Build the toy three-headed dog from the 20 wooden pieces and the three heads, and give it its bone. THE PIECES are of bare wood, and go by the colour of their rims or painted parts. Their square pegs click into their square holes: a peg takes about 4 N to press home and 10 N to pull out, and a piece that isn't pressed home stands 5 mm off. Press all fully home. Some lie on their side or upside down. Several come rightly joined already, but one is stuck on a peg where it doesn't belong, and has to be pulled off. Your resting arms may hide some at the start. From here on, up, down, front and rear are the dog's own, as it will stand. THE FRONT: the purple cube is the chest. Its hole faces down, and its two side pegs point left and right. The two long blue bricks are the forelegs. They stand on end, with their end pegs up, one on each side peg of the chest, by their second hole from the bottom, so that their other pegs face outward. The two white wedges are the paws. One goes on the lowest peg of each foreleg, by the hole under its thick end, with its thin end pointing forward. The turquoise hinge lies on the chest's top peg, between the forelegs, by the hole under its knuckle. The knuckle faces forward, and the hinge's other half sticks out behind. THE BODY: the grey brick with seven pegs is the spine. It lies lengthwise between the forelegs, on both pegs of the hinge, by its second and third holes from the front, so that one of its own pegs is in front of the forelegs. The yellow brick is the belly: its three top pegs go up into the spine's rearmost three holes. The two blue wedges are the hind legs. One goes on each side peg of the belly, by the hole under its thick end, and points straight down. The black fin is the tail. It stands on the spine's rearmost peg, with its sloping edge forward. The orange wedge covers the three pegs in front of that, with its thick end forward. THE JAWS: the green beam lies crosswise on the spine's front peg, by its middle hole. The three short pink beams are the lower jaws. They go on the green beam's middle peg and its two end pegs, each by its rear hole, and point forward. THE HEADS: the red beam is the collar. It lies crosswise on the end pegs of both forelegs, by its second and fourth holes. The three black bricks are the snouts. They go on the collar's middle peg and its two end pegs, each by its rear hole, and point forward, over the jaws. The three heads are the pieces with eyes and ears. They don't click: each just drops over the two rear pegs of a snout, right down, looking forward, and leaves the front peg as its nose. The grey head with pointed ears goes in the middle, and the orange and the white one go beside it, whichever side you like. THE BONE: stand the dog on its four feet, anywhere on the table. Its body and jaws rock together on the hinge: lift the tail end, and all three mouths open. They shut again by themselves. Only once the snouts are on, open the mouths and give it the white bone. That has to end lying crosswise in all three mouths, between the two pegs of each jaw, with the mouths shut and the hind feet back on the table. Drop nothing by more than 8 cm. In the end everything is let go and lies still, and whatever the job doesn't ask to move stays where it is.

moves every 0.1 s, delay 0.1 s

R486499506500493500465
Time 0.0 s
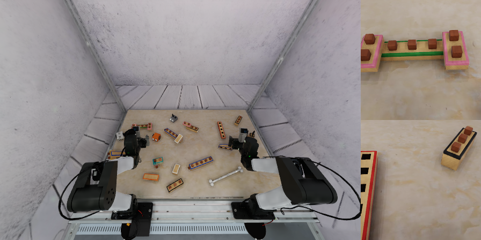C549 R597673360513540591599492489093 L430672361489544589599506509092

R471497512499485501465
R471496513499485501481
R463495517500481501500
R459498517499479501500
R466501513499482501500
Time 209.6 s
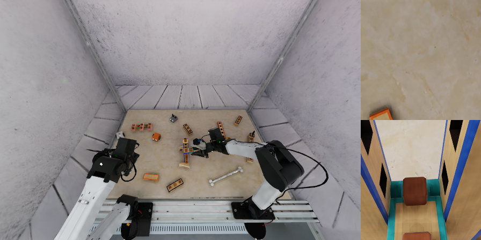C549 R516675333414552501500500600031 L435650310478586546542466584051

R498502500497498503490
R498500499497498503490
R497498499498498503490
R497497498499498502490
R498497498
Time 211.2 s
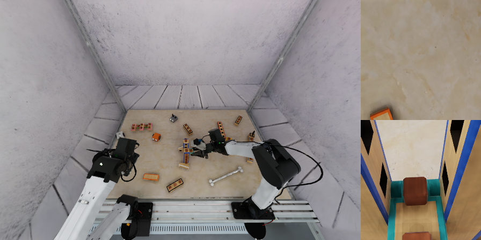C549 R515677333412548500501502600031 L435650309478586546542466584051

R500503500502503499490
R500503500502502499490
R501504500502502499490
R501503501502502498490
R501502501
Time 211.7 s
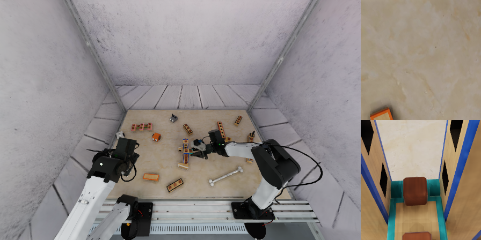C549 R515677333412547501502501600031 L435650309478586546542466584051

R501502501
R502502501
R503502500
R503501500
R502501500
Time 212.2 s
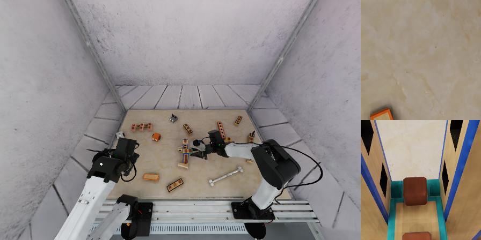C549 R514678333412548502502499600031 L435650309478586546542466584051

hold
hold
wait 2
R501501500499500500527
R501501499499500500527
R501501499499500500524
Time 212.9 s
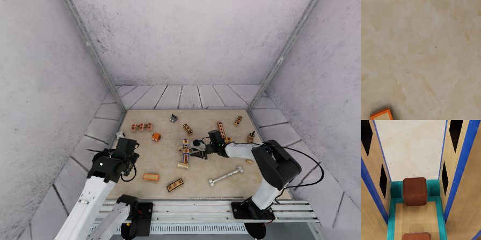C549 R515678333412548503503500600056 L435650309478586546542466584051

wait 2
R500502499
R511495500
R522488501
R532476501500502500500
R536468501499504500500
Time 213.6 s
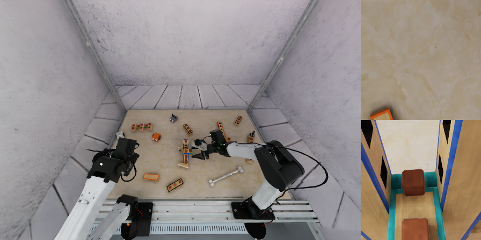C549 R518676334413549504505501600057 L435650309478586546542466584051

R538466501497509499500
R540469501493514498500
R542476504491518497500
R542483506489521496500
R531495504490517496500
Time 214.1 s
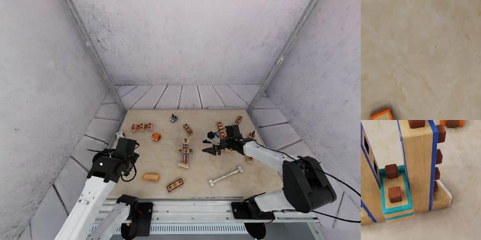C549 R534661337415549519522501598057 L435650309478586546542466584051

R532498505489518495500
R535498507489520495500
R530499506492516496500
R532496508493518496500
R535496510492520496500
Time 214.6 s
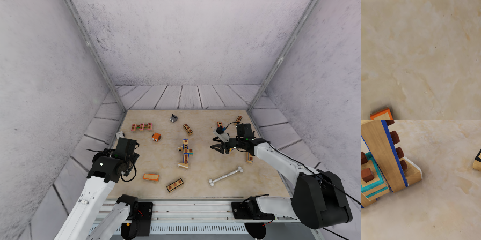C549 R547657339423555532544509590057 L435650309478586546542466584051

R544496513491524495500
R547494514492525495500
R547494515492525495500
R547495515492526495500
R547498515492526495500
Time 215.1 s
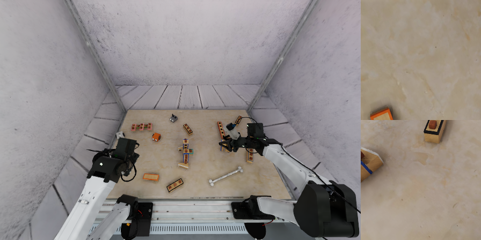C549 R563655343437563547568514572057 L435650309478586546542466584051

R548501514492526494500
R548502515493526494500
R549503515493526494500
R550505516493527494500
R551508516493527494500
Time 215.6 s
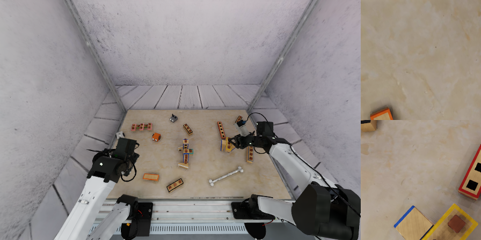C549 R580656346458571557588516545057 L435650309478586546542466584051

R551512517492527495500
R552515516492527495500
R538510513495520495500
R538510514496519495500
R541510516496521494500
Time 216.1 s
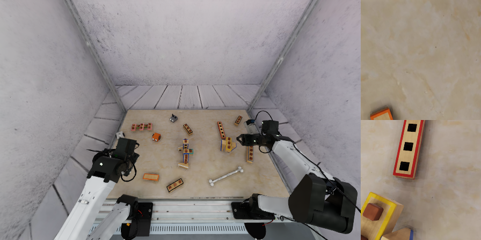C549 R596661349479578558598514516057 L435650309478586546542466584051

R537508516497518495500
R540511516498519495500
R542512517498520494500
R538509517499517494500
R540512518499519494500
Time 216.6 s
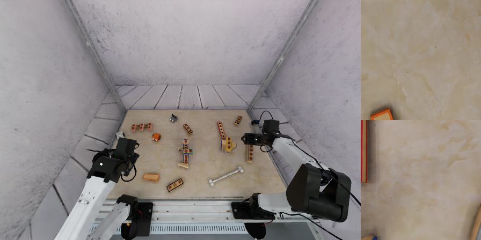C549 R608667351494584554599511494057 L435650309478586546542466584051

R540512517499519494500
R540512517499518494500
R536513515499516494500
R531511514500514494500
R527510513501512494500
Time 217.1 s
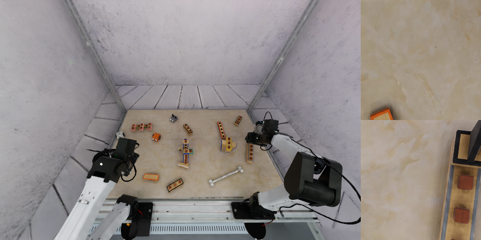C549 R618674354507587549597507475057 L435650309478586546542466584051

R524508513501510495500
R523506512502508495500
R521505512502507496500
R519504511502507496500
R518505511501506496500
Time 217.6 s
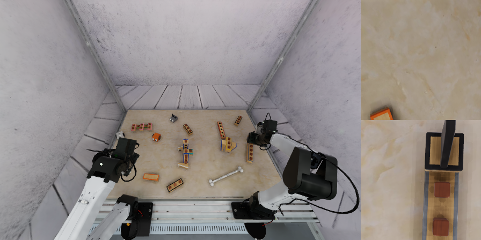C549 R623677355513587547594504466057 L435650309478586546542466584051

R518505511501506496500
R517504511501506496500
R515502509502505496500
R513500509502504496500
R512500508502503497500
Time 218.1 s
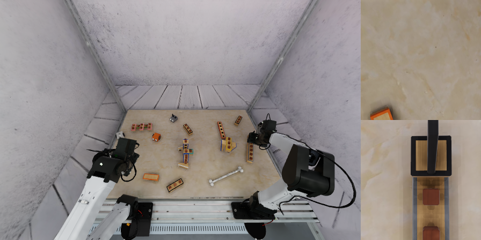C549 R625679356516588545593503462057 L435650309478586546542466584051

R511500508502502497500
R511500508501502497500
R509500507501502497500
R506499505
R503499502
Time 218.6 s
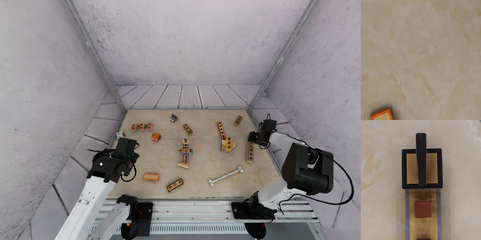C549 R627679357519587546592501460057 L435650309478586546542466584051

hold
hold
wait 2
R502510505500499501500
R504518510
R504521512
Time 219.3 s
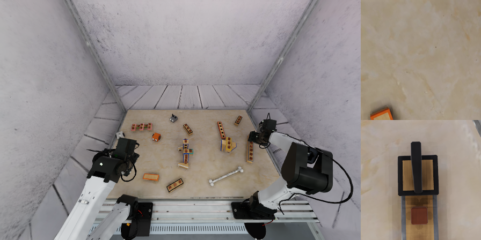C549 R629680359520586546591500460057 L435650309478586546542466584051

R503518512
R502511512502497500500
R502507512503497500500
R501505509502498500500
R500506507
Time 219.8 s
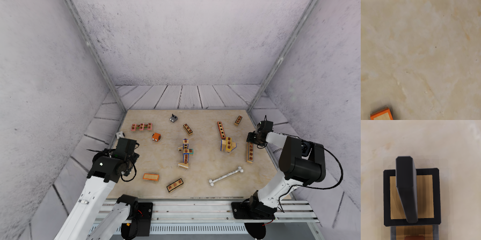C549 R631688362520587545591500459057 L435650309478586546542466584051

R499506506
R499507506
R499508506
R499506506
R498504504
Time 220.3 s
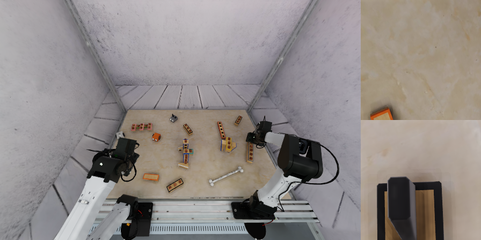C549 R631691364520587545591500459057 L435650309478586546542466584051

R497501503
R497500502
R497500501
R497500501
R497501501
R498501500
R498501500
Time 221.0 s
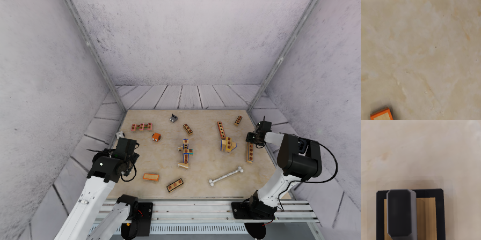C549 R632691364520586546591500460057 L435650309478586546542466584051

R498501500
hold
hold
R499501499500499500460
R499501499500499500460
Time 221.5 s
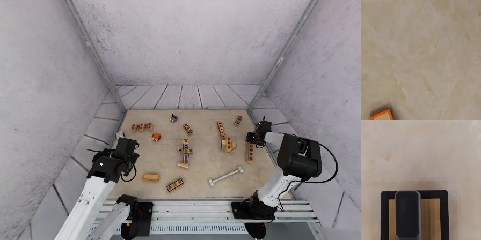C549 R631691365520586546592500461039 L435650309478586546542466584051

R499501499500500500461
R500501498500500500470
R500501498500500500470
R500501498500500500469
R497487499
R494474499
R484454495500499500490
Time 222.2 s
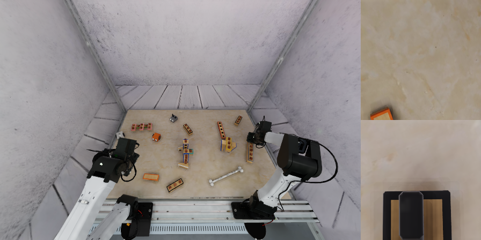C549 R631691364519587546592501461031 L435650309478586546542466584051

R476434492
R463423491502498499490
R454424487503497499490
R448438479500498500490
R447450472497499500490
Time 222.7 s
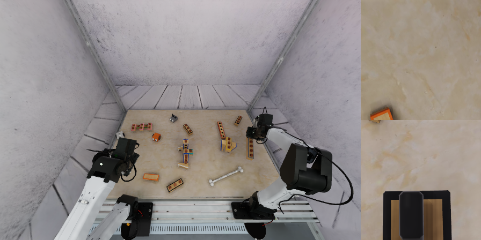C549 R618670363516585550594501467031 L435650309478586546542466584051

R452461473497501500490
R459467476498502500490
R465470478499503500490
R478476484500504499490
R476478485501503499490
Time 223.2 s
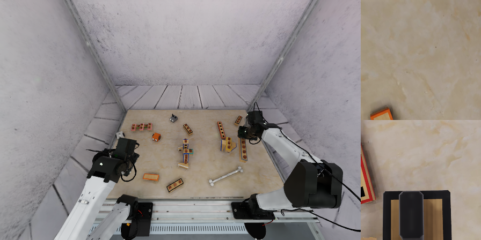C549 R598660355512587547596501473031 L435650309478586546542466584051

R473480485502503499490
R469481484503502499490
R473483485503502499490
R484492487502504499490
R492501488501505499490
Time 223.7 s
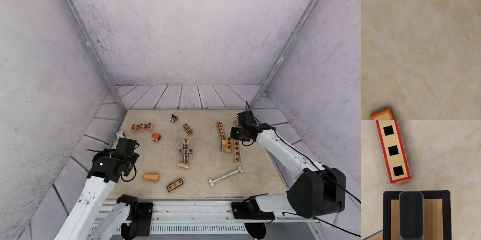C549 R585657352510587548597502476031 L435650309478586546542466584051

R495507489501504498490
R496504492502503498490
R496498497504503499490
R497493500505503499490
R497493500505503499490
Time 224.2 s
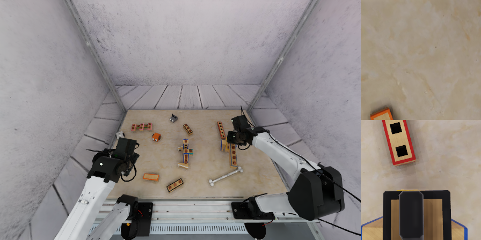C549 R581663348511589545597500476031 L435650309478586546542466584051

R497495499505503499490
R497496498505502499490
R498495499505502499490
R499492499504502499490
R500492499503503499490
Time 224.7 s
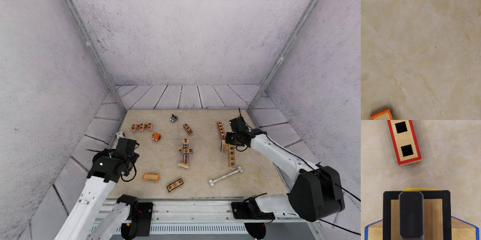C549 R580664348511588547597500476031 L435650309478586546542466584051

R501492499503502500490
R501492499502502500490
R501492499502502500490
R501492498502502500490
R501492498
R501493498
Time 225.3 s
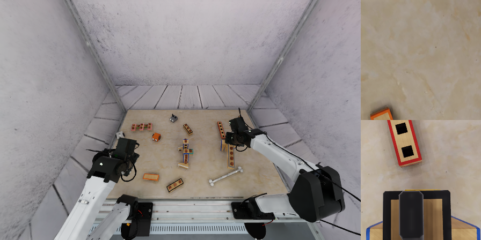C549 R579664348512587548597501475031 L435650309478586546542466584051

R502495499
R502498499
hold
hold
hold
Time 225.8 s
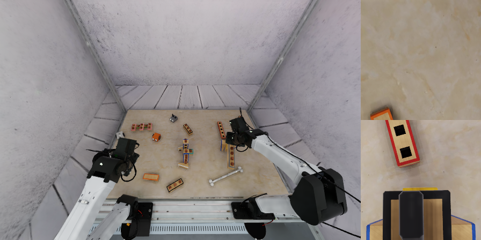C549 R580662347512587548596501474031 L435650309478586546542466584051

R499498502
R499498502
R499498502
R499498502
R500499501
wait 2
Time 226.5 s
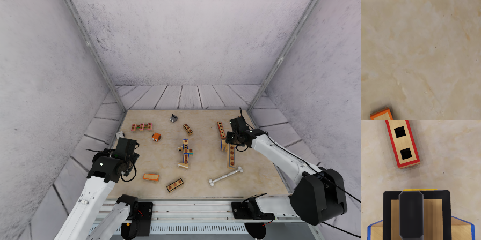C549 R580662347513587548596501473031 L435650309478586546542466584051

hold
R502503501
R504505501500500499490
R504506501
R503507501
R502508501
R502508500
R502509499
R502509499
R503509499
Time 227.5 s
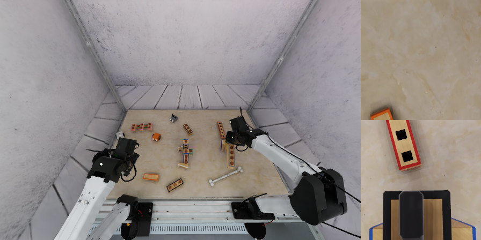C549 R580662348512586549596501473031 L435650309478586546542466584051

R503509499
R502508499
R502505500
R501503501
R501502501
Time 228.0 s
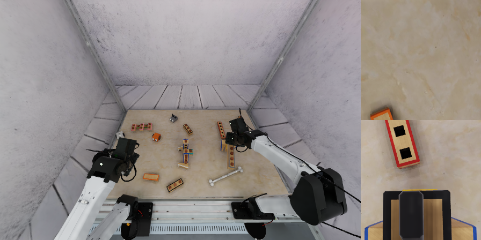C549 R580663348513586549597501474031 L435650309478586546542466584051

R501503500
R501502499
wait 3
R501501500
R502501501
hold
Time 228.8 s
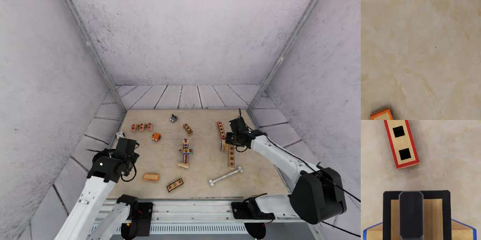C549 R580664348513586549596500474031 L435650309478586546542466584051

R500501500
R499501500
hold
R499501500
R499502500
R499502500
R499502500
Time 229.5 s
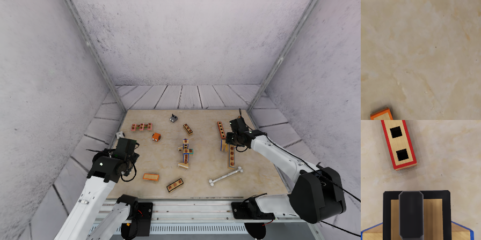C549 R581664348513586549596500474031 L435650309478586546542466584051

R499503500
R499503500
R499503500
R499503500
R499504500500501501490
R499505500
R498507499
R496508499499500500490
R496508499
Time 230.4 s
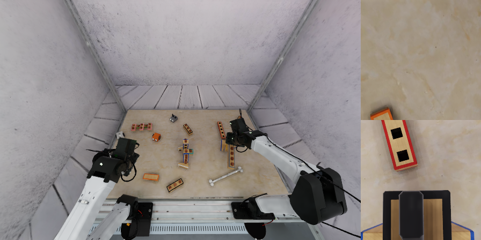C549 R581664348513586550596501474031 L435650309478586546542466584051

R498508500
R498508500
R498508500
R498508500
R498508500
R498508500
R498508500
R498508500
R498508500
R498508500
R498508500
R498508500
R498501499
R498494499
R498493499
R498493499
R498495499
R498497499
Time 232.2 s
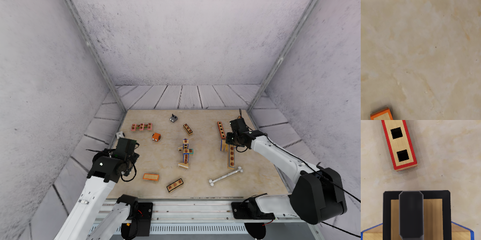C549 R581664348513586549596500474031 L435650309478586546542466584051

R498498499
R498499499
R498499499
R498499499
R498499499
R498499499
R498499499
R498499499
R498499499
R498499499
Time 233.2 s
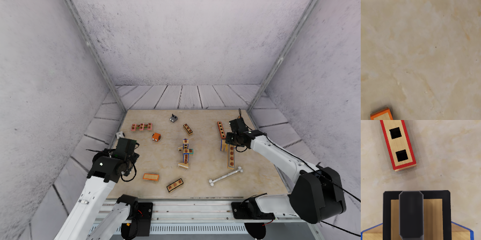C549 R581664348514586549596500473031 L435650309478586546542466584051

R498499499
hold
hold
hold
R501497501
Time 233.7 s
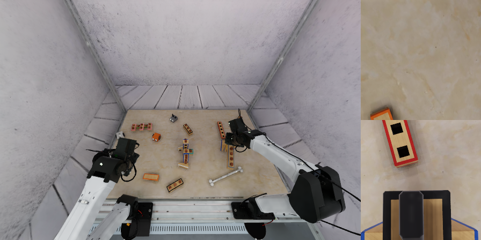C549 R580665347514587547596500473031 L435650309478586546542466584051

R501497502
R501497502
R501497502
R503498503
R504500504503501500490
R501502503
R499504502503500501490
R499505501
R500505500
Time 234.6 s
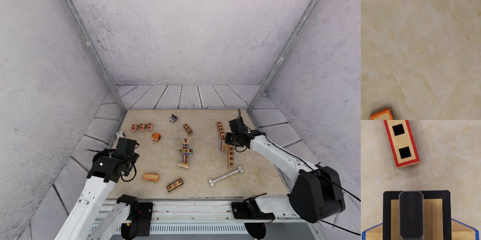C549 R580665348513587548596500473031 L435650309478586546542466584051

R500503500
R500503500
R500503499
R500503499
R500502499
hold
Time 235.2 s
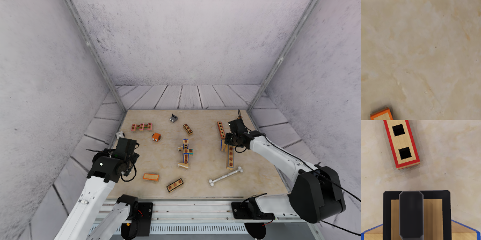C549 R580666348513586549596501473031 L435650309478586546542466584051

hold
hold
hold
hold
R500515493496499499490
R501529488493499499490
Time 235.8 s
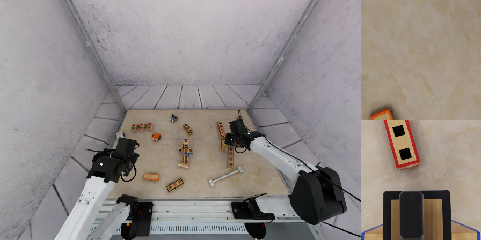C549 R580666348513586550596501473031 L435650309478586546542466584051

R501529487492499499490
R502542482488499499490
R502556475483499498490
R503556475482499497490
R503558473481499497490
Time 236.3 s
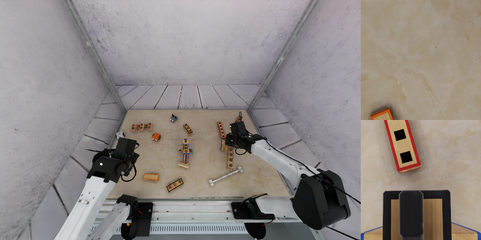C549 R580666348512583554596503473031 L435650309478586546542466584051

R504564469478499497490
R504562470478499497490
R504560470478499497490
R503567467475499497490
R503564467476499497490
